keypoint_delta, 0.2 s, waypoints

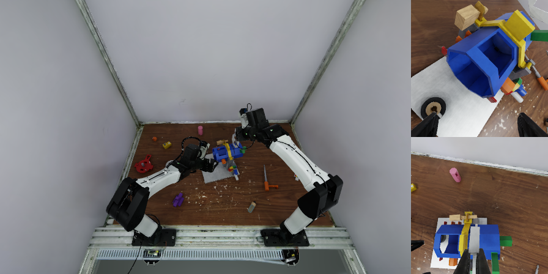R 157 627 547, -27 71 65, 96 13 26, 9. L 11 773 471, 62 61 49, 77 -37 -52, 87. Camera 910, -1 77 64, 100 2 0

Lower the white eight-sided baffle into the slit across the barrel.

R498514504505498504488496499 L501502501496500505503493502
